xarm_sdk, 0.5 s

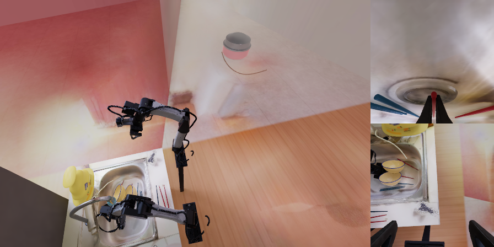R 277 -273 465, 47 1 -88, 1 -100 0, 93. L 424 45 14, -6 -34 -94, 98 -19 1, 6. Camera 69 383 1334, -11 -60 -79, -98 18 0
right.set_servo_cartesian([277.3, -272.8, 465.1, -179.8, -27.9, 0.6])
right.set_gripper_position(843)
left.set_servo_cartesian([423.6, 45.0, 14.5, 179.4, 20.2, 79.0])
left.set_gripper_position(51)

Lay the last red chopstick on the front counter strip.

right.set_servo_cartesian([277.3, -272.8, 464.9, -179.8, -27.9, 0.6])
right.set_gripper_position(850)
left.set_servo_cartesian([406.5, 75.5, 42.6, 178.1, 21.4, 78.2])
left.set_gripper_position(0)
